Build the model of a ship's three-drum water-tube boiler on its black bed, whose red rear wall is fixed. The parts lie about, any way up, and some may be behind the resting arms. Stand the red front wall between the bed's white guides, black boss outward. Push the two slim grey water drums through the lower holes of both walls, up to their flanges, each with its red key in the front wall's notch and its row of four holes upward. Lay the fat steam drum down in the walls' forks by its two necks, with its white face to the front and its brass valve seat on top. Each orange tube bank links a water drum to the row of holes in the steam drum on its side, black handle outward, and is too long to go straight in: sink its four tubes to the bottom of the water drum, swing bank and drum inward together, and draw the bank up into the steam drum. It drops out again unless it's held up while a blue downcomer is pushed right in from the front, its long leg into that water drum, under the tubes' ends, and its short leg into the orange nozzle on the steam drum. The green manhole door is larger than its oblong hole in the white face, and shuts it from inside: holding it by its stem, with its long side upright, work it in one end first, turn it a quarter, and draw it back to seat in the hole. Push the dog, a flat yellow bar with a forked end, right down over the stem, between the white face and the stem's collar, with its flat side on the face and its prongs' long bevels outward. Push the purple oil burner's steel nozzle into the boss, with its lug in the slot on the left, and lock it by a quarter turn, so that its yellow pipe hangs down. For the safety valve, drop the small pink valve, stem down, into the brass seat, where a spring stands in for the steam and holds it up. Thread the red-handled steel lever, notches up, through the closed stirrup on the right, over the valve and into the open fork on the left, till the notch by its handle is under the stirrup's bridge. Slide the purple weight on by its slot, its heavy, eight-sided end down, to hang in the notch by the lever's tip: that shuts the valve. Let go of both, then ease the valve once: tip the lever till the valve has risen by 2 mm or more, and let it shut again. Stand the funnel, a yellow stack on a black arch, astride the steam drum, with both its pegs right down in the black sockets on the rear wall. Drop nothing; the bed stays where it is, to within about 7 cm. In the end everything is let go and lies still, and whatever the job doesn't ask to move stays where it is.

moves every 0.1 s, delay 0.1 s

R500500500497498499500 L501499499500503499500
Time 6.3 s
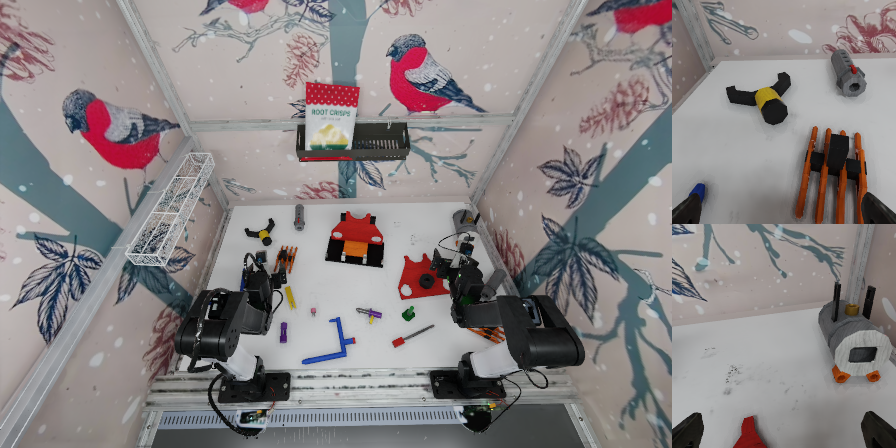C551 R595697376515519597598506483093 L434705376486530594599508512093

R499500499495497498500 L502498497500507497500
R498498498489493494500 L510495495500516494500
R496495498485490492500 L517491493501524491500
R493496497478486489500 L536488493501534487500
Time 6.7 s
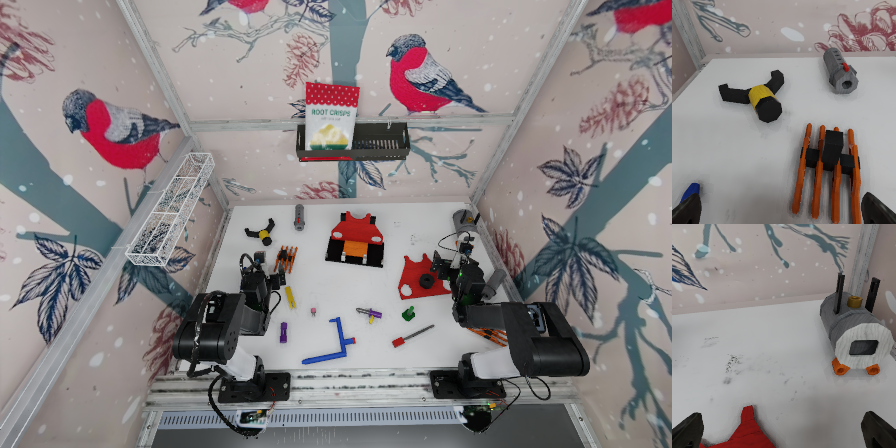C551 R595697376513525596599503486093 L434705375494531595600504506093

R488505494470482487500 L554490492501542485500
R482517487462479484495 L568492491500546484500
R478525481456477483495 L573490492500547483500
R474530474452475482491 L567488495501542484500
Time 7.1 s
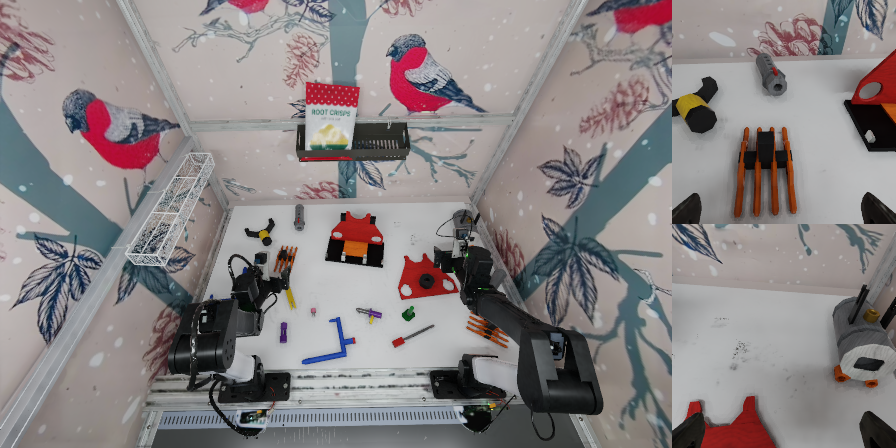C551 R593692377504544590599490501090 L447703372531529590595490471093

R471531470450473481493 L561487496501538486500
R468534467448472480491 L551487494502532488500
R470534463447472480495 L541485495503527490500
R476531460448473479493 L529485496504521492500
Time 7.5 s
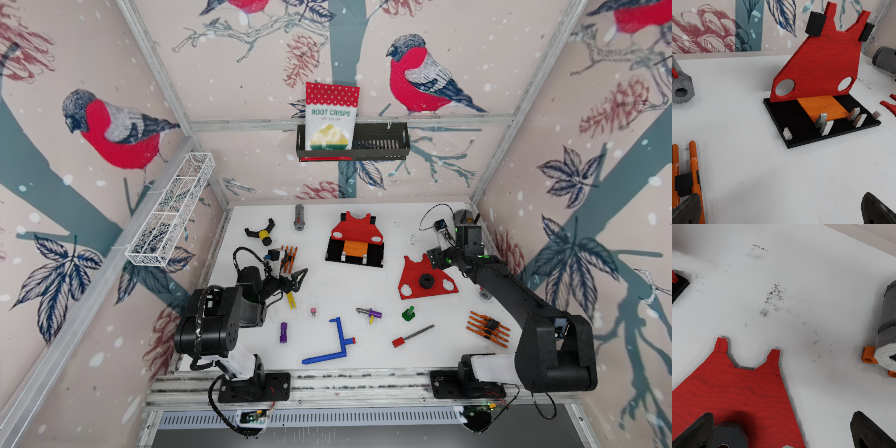C551 R586695376496573568594480527080 L461702371561526575580477444093

R483525460450474478500 L521486498504516494500
R491521461454477479500 L513488499504511496500
R496516463457478480500 L509490500503507497500
R502511465463482483500 L506492500503504498500
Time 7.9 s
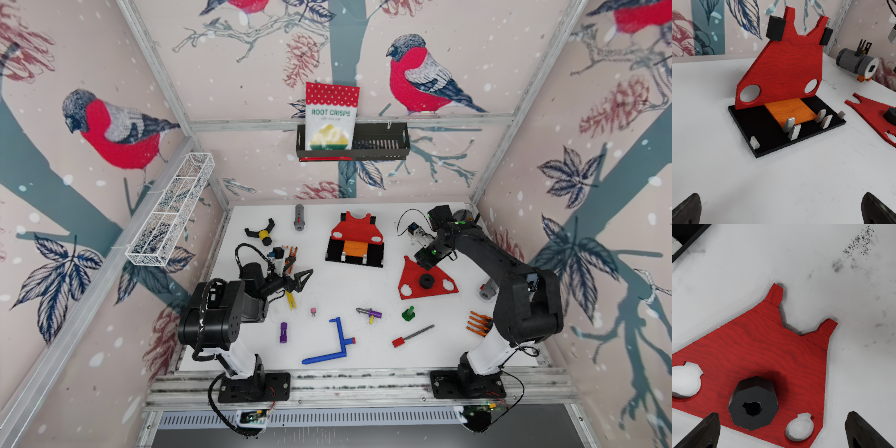C551 R576702373499597524578486561073 L468700370574521564568473432093

R505507469468484485500 L504493501503503499500
R507505472475487488500 L503494502503503499500
R507504475480490491500 L503494502503502499500
R508513477485493494500 L502494502503502499500
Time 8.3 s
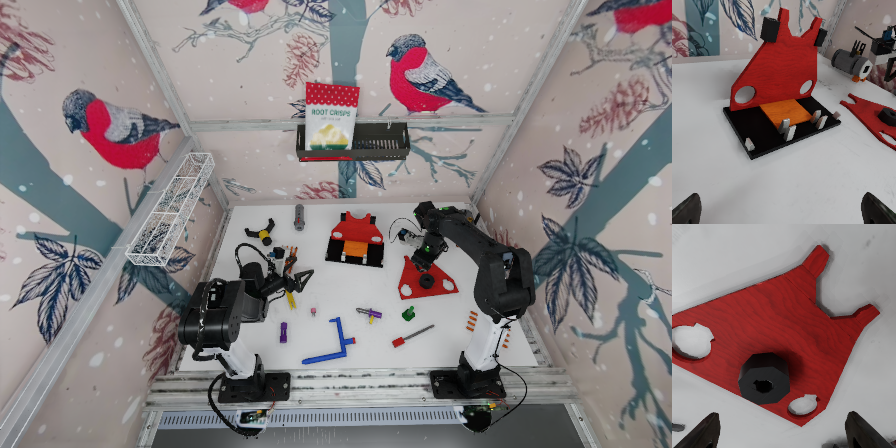C551 R575705370507600502568493573073 L469700369575521563566472431093

R508521480489495495500 L502494502503502499500
R507523483492496497500 L502495502502502499500
R507523485493497497500 L502495502502502499500
R505514491495498498500 L502495502
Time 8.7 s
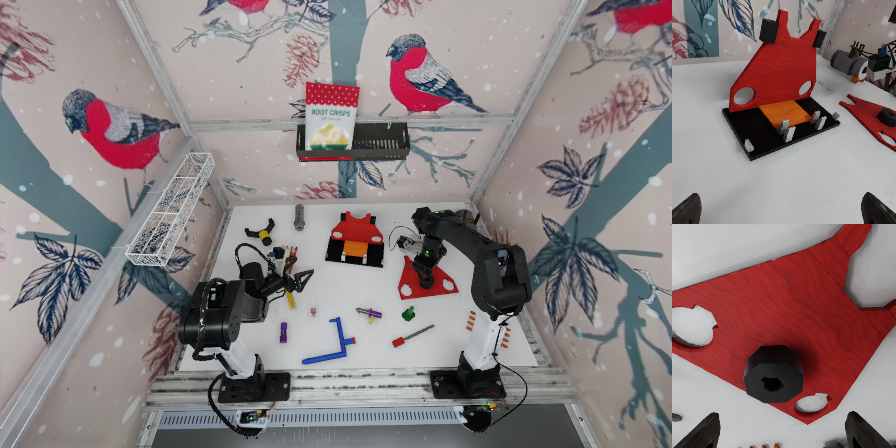C551 R576710366511599494565498576073 L469700369575520563566472430093

R504508493496498498500 L502495502
R503505493495498498500 L502496502
R504504491495499498500 L502496502
R504504489494499498500 L502496502502502500500
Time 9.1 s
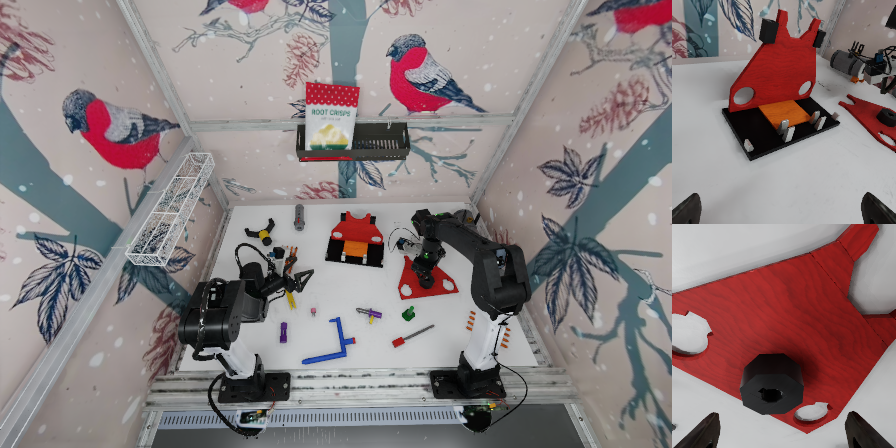C551 R576712366511599495564497577073 L469700369575520563566472430093

R504504489494499498500 L502495502502502500500
R504503489494499498500 L502495502502502500500
R504503489494499498500 L502495502
R504503489494499498500 L502495502502502500500
R504503488494499498500 L502495502
R504503489494499498500 L502495502
R503503489494499498500 L502497501
R503503489494499498500
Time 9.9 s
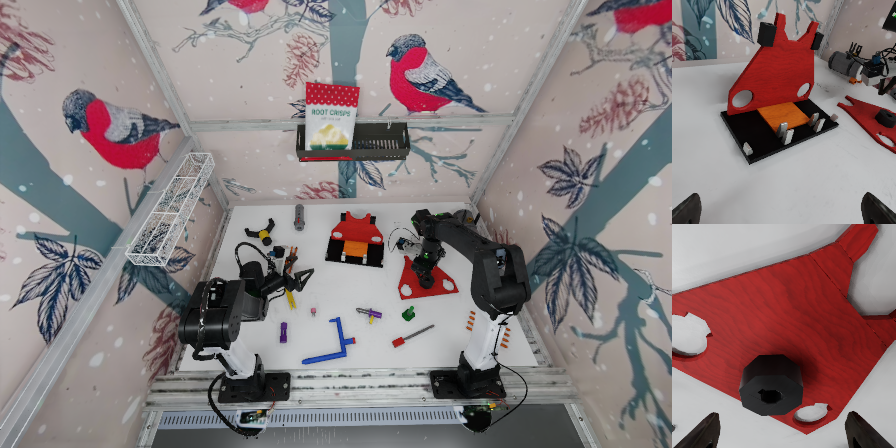C551 R576713366511599495564497577073 L469699370576519562565472429093

R504503489494499498500
R504503489494499498500
R504502489494499498500
R503502489494499498500
R503502489494499498500
R504502489494499498500
R504502489495499498500
R504502489495499498500
R503502489495499498500
R503501490495499498500
R503501491495499498500
R504501491495499498500
R504501491495499498500
R503501491495499498500
R503501491495499498500
R503501491495499498500
R503501491495499498500
R503501491495499498500
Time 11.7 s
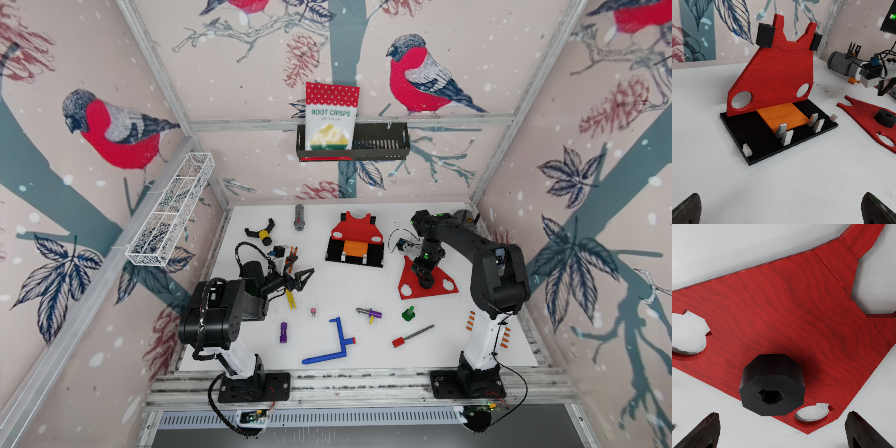C551 R577713366512599494564497577073 L469699370576519562565473429093

R503501492496499499500
R503500493496499499500
R502500493497499499500
R502500493497499499500
R503507492496499499500
R504513491496500499500
R504519491496499499500
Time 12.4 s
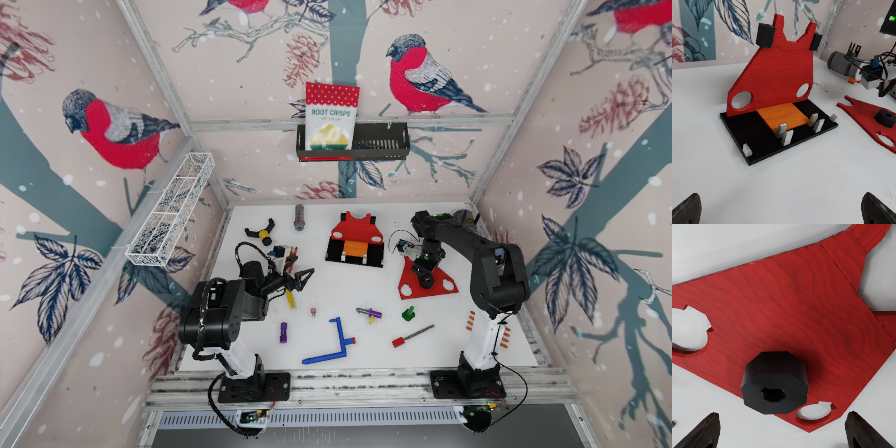C551 R577714365512599492563498577073 L469699370576519562565473429093

R505522492497499499500
R505522495
R505520497
R504517499
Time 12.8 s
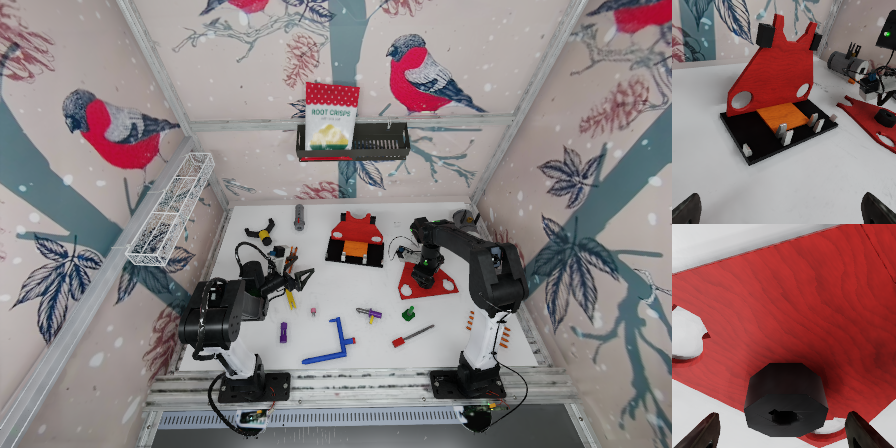C551 R578719362513599489563500578073 L469699370576519562565473429093

R504515499
R504510499
R503506498
R503503498
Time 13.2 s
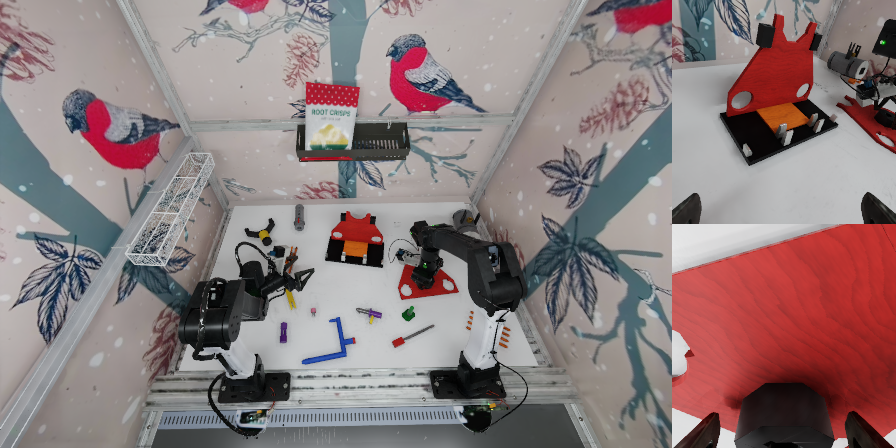C551 R578724362513599490563500578073 L469698370576519562565473429093

R503503497
R503503496
R503503496
R503502495
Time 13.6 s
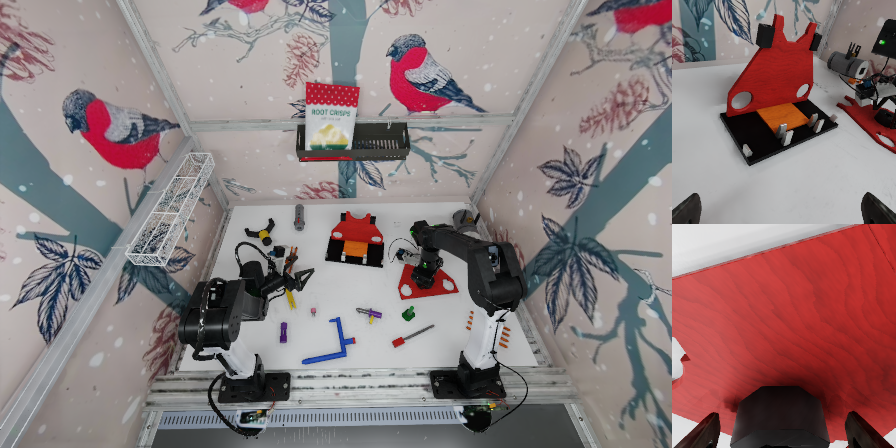C551 R578724363513599491563499578073 L469698370576519562565473429093

R503502495
R503502495
R503502495
R503502495
R503502495
R503502496
R502501497
R501500497
R501500497
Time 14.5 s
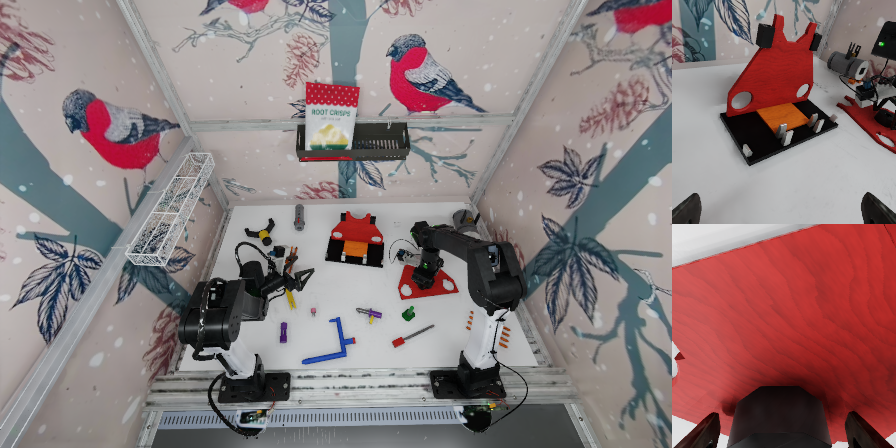C551 R579725362513599490563500578073 L469698370576519562565473429093

R500500497
R500500498
hold
hold
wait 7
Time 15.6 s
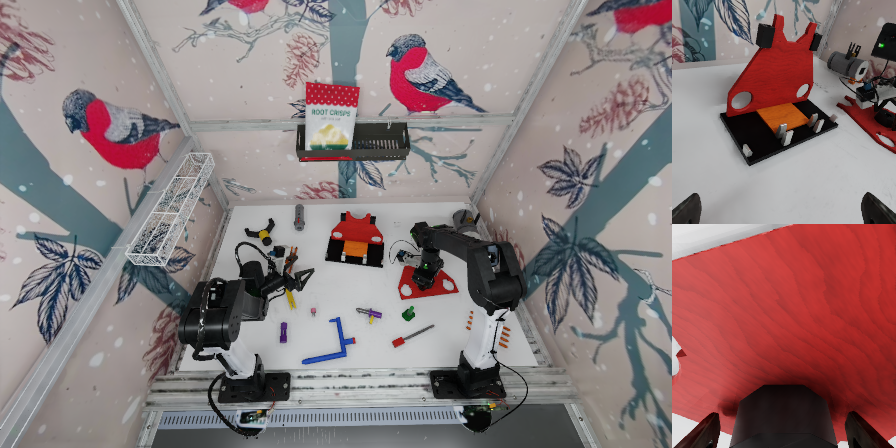C551 R579725362513598489563500578073 L469698370576519562565473429093

hold
R500499501501501500463
R500499501501500500463
R500499501501500500481
R499499501500501501487
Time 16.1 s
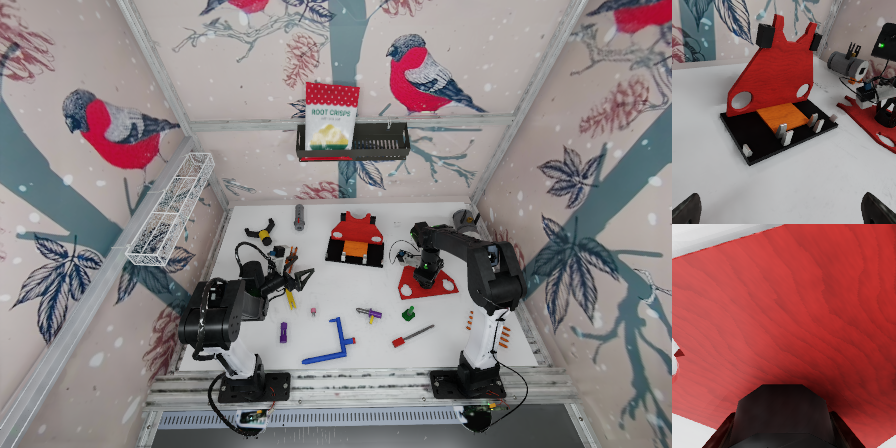C551 R579725362513598489563500578050 L469698370576519562565473429093

R499499501500501501487
R499499501500500501487
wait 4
R500492501
R500485501
R494480503505501500490
R487477506510502500490
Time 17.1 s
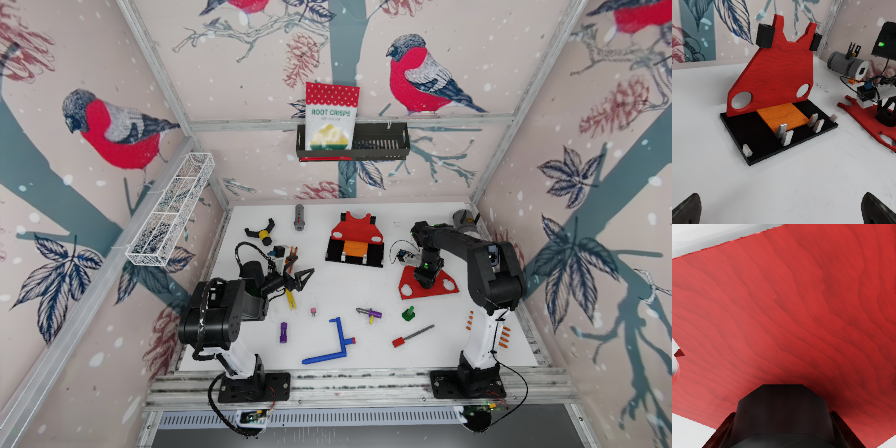C551 R579724361514598488563501578050 L469698370576519562565473429093

R471466512521504500490
R456454518532505500490
R440444525544506501490
R434441532552509501490
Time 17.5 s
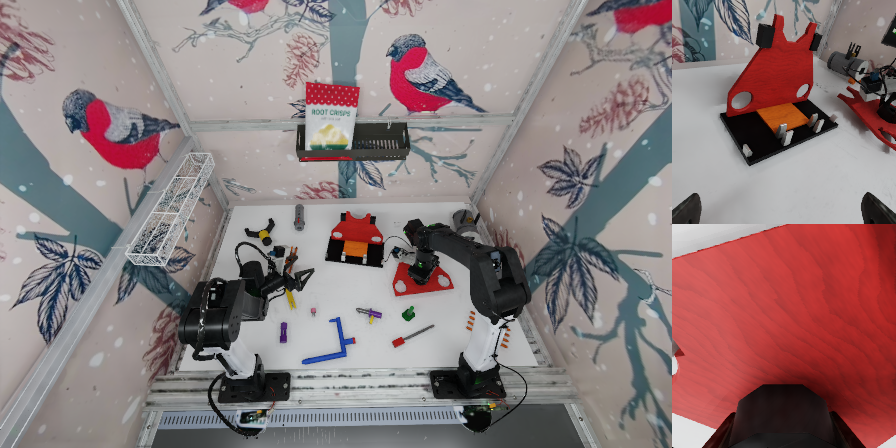C551 R570716363515599502562489577050 L469698370576519562565473429093

R431444537557512502490
R432446541560515503490
R432449544563517505490
R433447546565517507490
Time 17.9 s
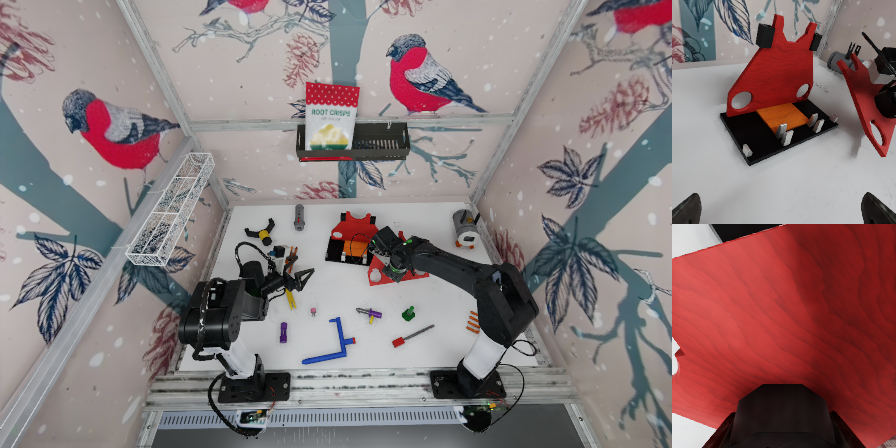C551 R547705368518588545561454565050 L469698370576519562565473429093

R434450547566518508490
R436456545565517509490
R447458538558516510490
R457454531552515512490
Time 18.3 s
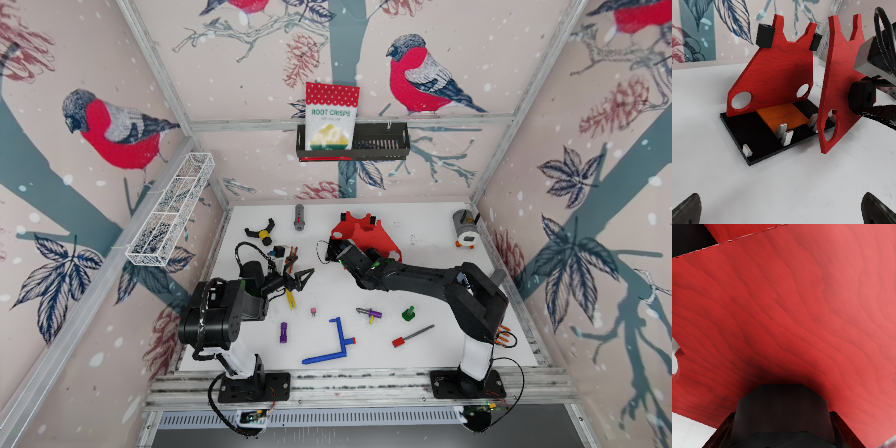C551 R526701378522554581561428532050 L469698370576519562565473429093

R471450523543513513490
R478450518537512513490
R485455512529510513490
R488461507523508513490
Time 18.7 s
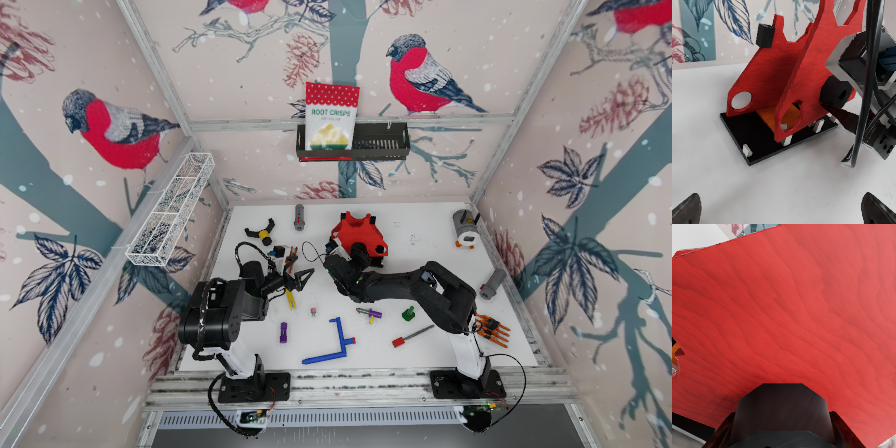C551 R516699385527527593562421505050 L469698370576519562565473429093

R492476503518506513490
R494490501514505512490
R496497500512504511490
R497499498510504510490
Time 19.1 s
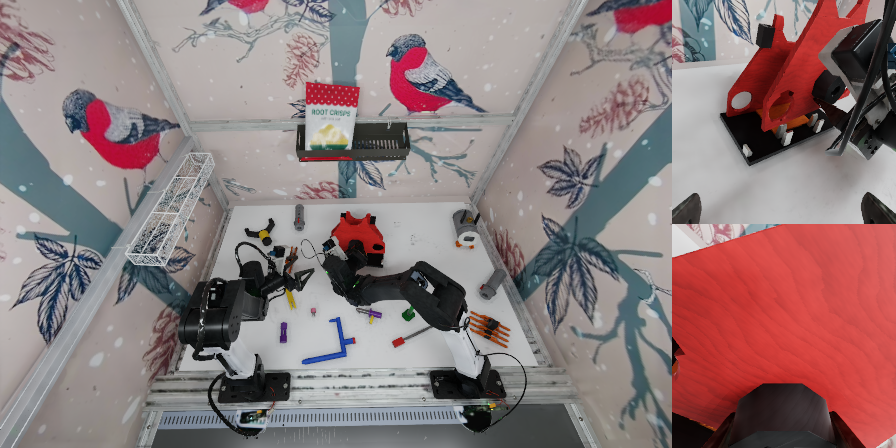C551 R514699387529518594563422496050 L469698370576519562565473429093

R498491498509504510490
R499485497509504511490
R499481497509503511490
R499481497509503511490
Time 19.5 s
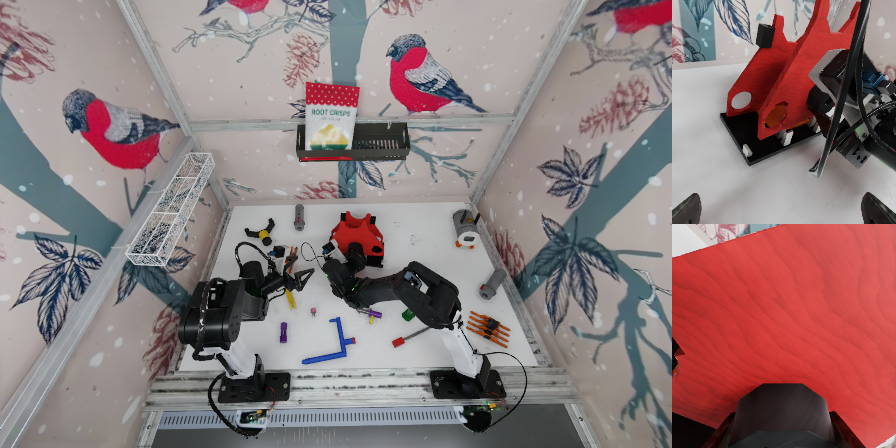C551 R514703388529518594563422495050 L469698370576519562565473429093

R499482497509503510490
R499483497508503510490
R499483496508503509490
R500484496508503509490
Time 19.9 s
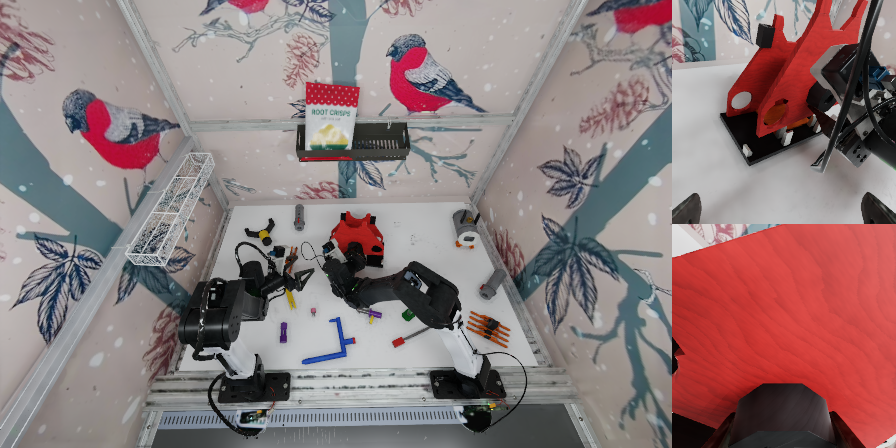C551 R514702388529517594564423494050 L469698370576519562565473429093

R500484496508503509490
R500484496507503509490
R500485496507503509490
R500485496507503509490
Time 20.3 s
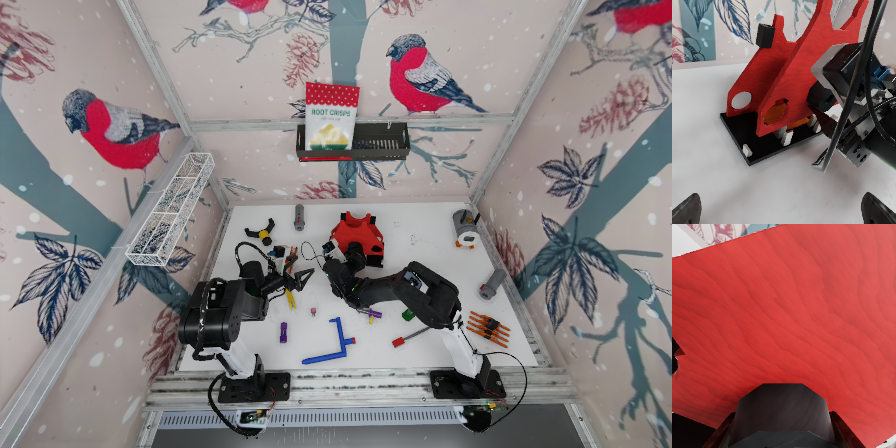C551 R514702388529517594564423494050 L469698370576519562565473429093

R500485496507503509490
R500485496507503509490
R500484496507503509490
R499485497507503509490
R499485498506502508490
R499486499506502507490
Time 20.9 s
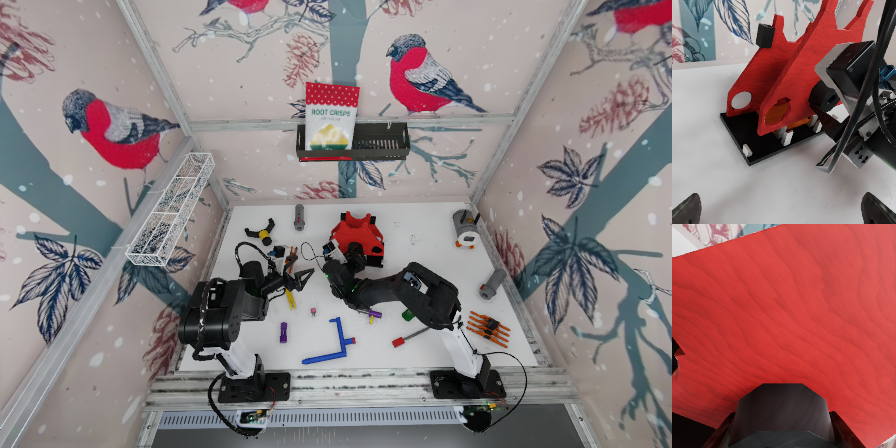C551 R514701387530516594565424492050 L469698370576519562565473429093

R499487500505501507490
R499487500505501506490
R499488500504501506490
R499489500504501506490
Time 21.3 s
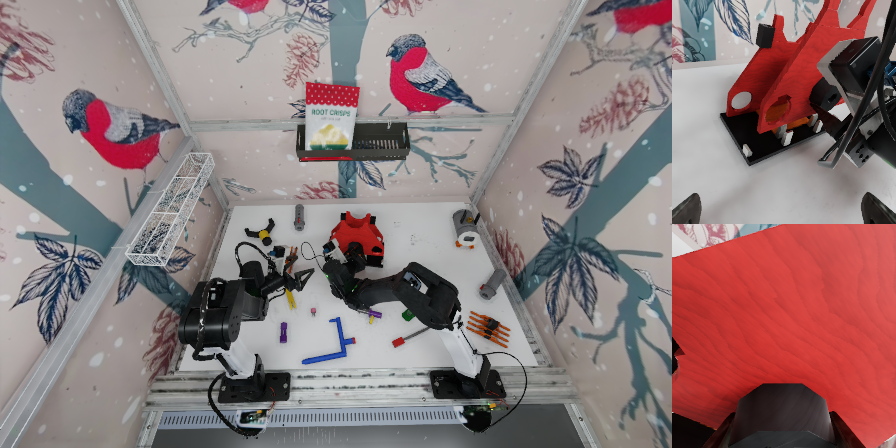C551 R514701387530515594566425491050 L469698370576519562565473429093

R499489499504501506490
R499489499504501505490
R499489499504501505490
R499494500504501505490
R498499500504501505490
R498504499504501505490
R498509499503501505490
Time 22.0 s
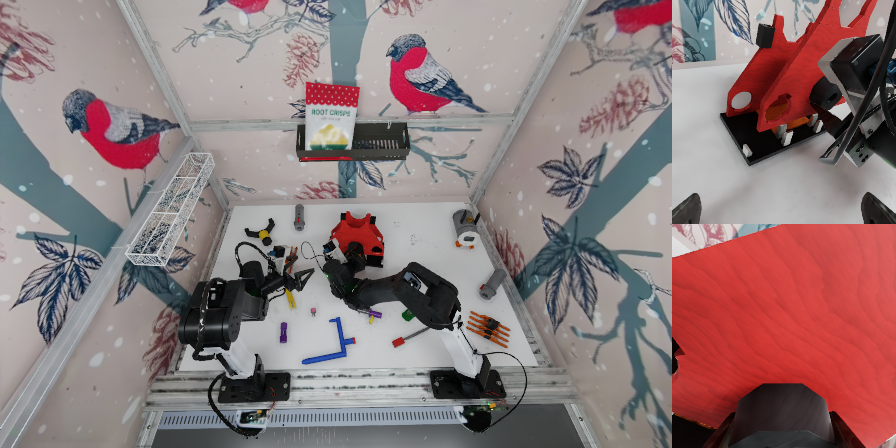C551 R514701387531515594567426490050 L469698370576519562565473429093

R499510499503500504490
R499508499503500505490
R498503499504500505490
R497499500504500505490
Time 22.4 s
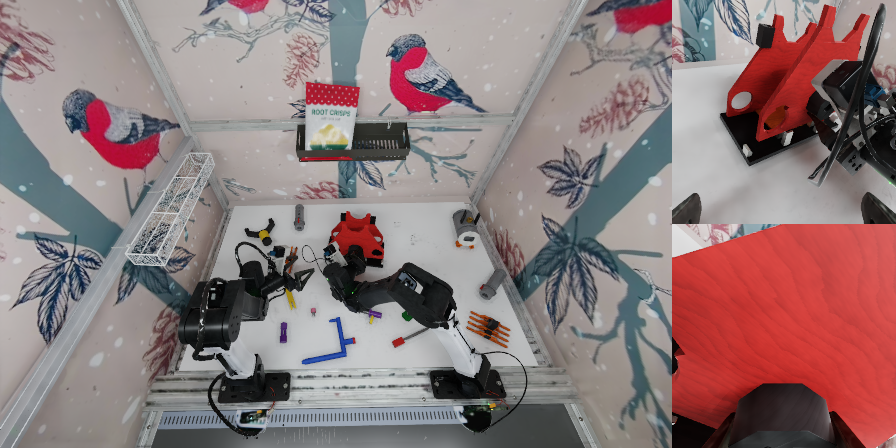C551 R515706387531515594566425490050 L469698370576519562565473429093

R497496500504500505490
R498495500503500505490
R498495500503500504490
R498495500503500504490
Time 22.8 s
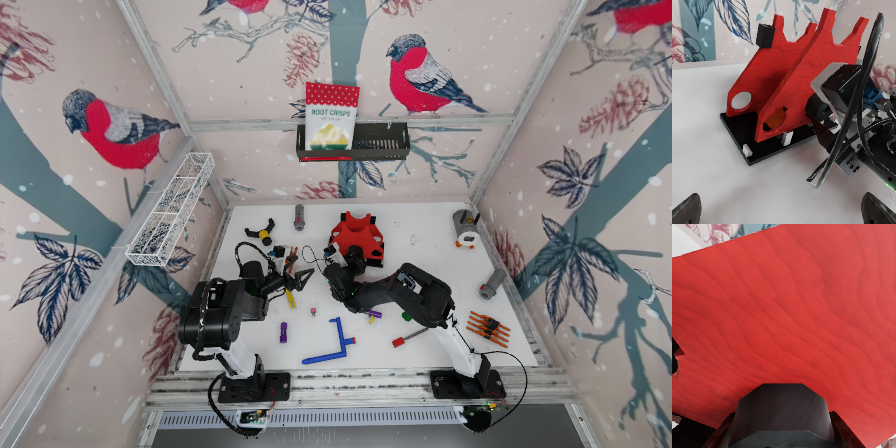C551 R514706387531514594567426490050 L469698370576519562565473429093

R498495499503500504490
R498495500503500504490
R498495500503500504490
R498495500503500504490
R498495500503500504490
R498495500503500504490
R498496499502500503490
R499497499
hold
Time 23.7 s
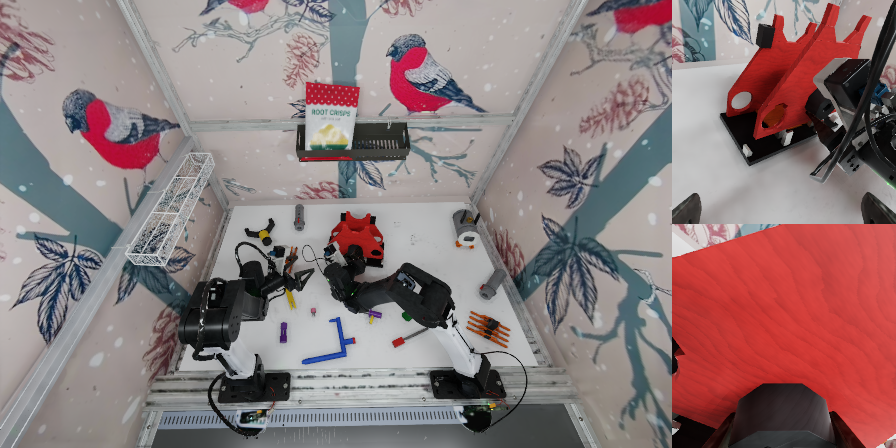C551 R514705387530513594569428488050 L469698370576519562565473429093

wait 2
R500502499
R500505499500500500490
R499508499499500499490
R499512498
R500514499
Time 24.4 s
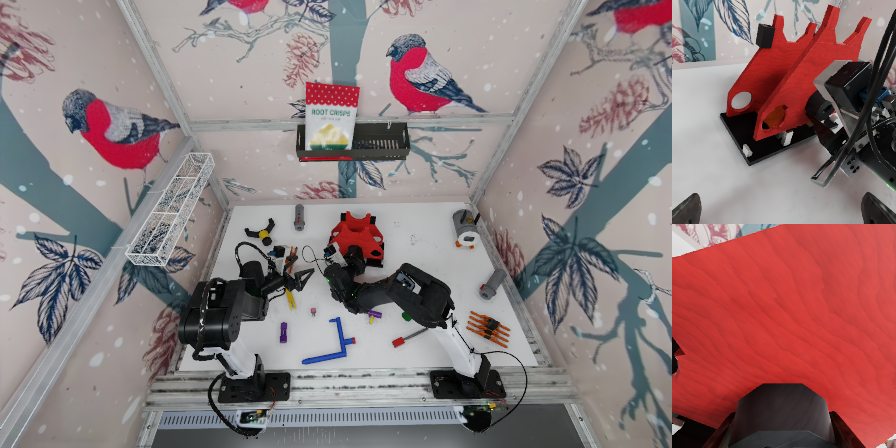C551 R514706387530514594569428488050 L469698370576519562565473429093

R500514499
R499515500
R499518500498499498490
R499521500497499497490
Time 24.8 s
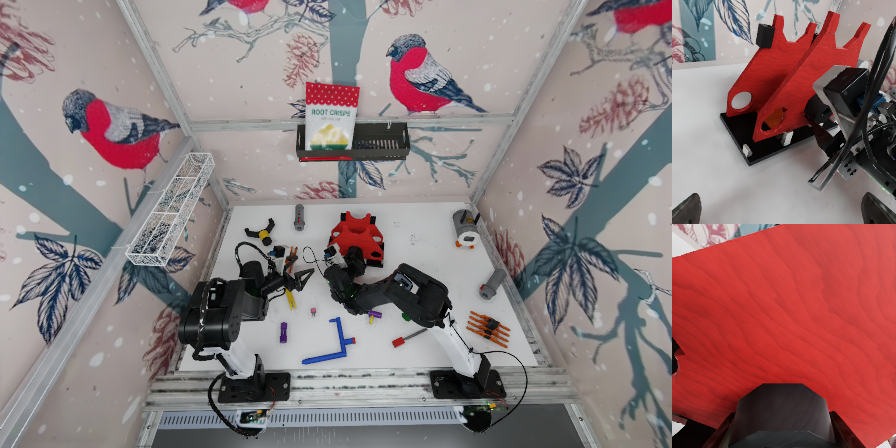C551 R514707387531512594570430486050 L469698370576519562565473429093

R499524500497498497490
R499525500496498496490
R499526499496498496490
R499526499495498495490
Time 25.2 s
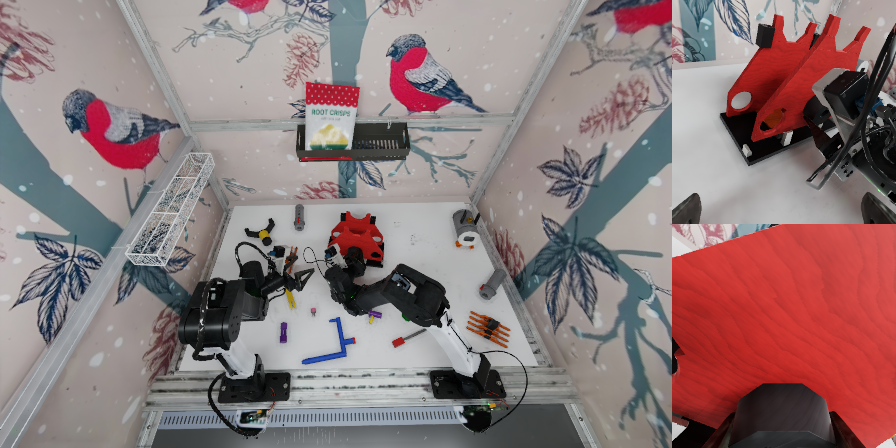C551 R514708387531511594571431485050 L469698370576519562565473429093

R499525500495498495490
R499525500494497494490
R499525500494497494490
R499525500494497494490
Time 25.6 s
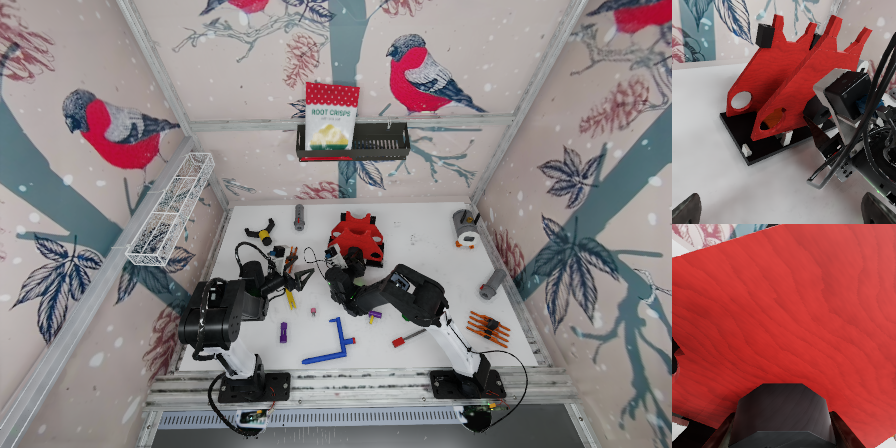C551 R514708387532511594571432483050 L469698370576519562565473429093

R499525500494497494490
R499525500494497494490
R499525500494497494490
R500525499494497494490
R500525498494497494490
R500525498494497493490
R500525498494497493490
R500525498494497494490
R500525498494497494490
R500525498494497494490
R500525498494497494490
R500525498494497493490
R500525498494497493490
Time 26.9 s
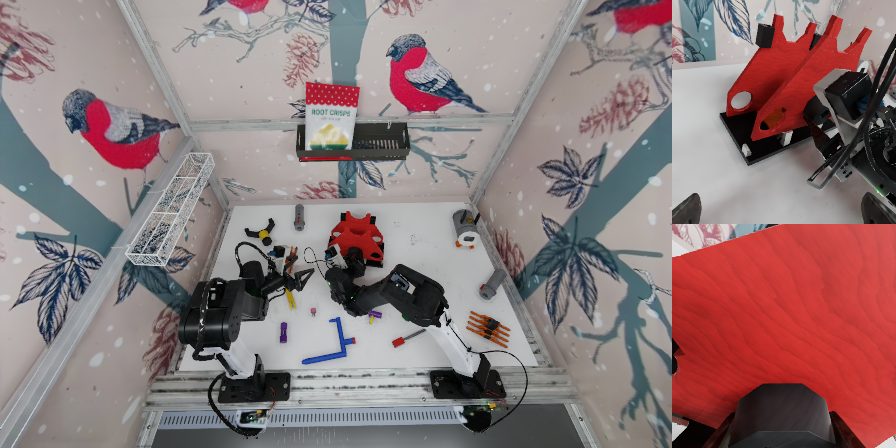C551 R514708387532510594571432483050 L469698370576519562565473429093

R500525498494497493490
R500525498493497493490
R501525498493497493490
R502525497493497493490
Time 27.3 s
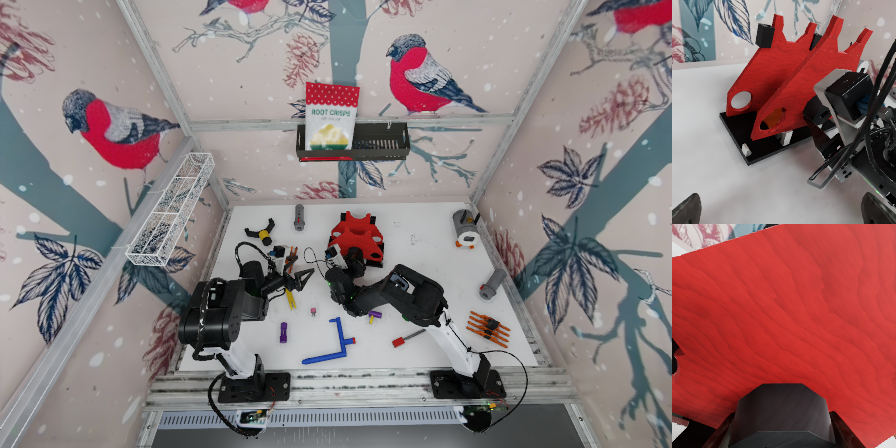C551 R514708387532510594572433483050 L469698370576519562565473429093

R502525497493497493490
R502525497493497493490
R502525497493497493490
R502524497493497493490
R502525497493497493490
R502524497493497493490
R502524497493497493490
R502525497493497493490
R501517499494497494490
R500509500494498495490
R499505501495499495490
R498501502495499496490
R498501502495499496514
R499501502496499495509
R499501502496498496506
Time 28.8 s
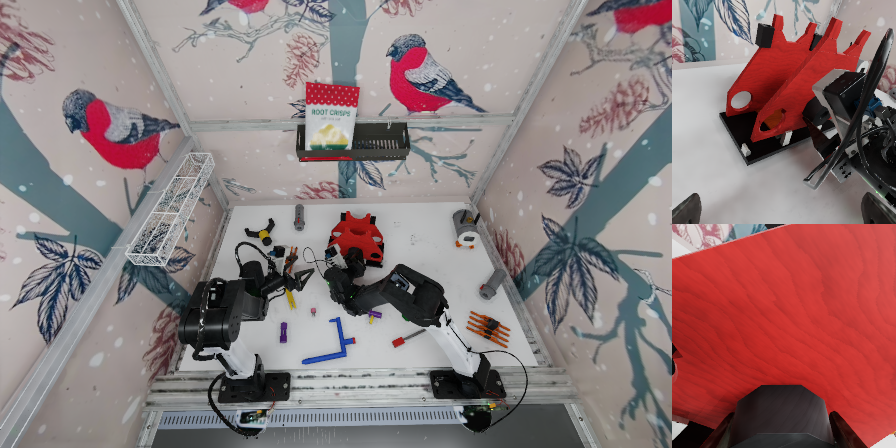C551 R514709387533512594571431484056 L469698370576519562565473429093

R498496502
R499495502
R500494502
R500493503
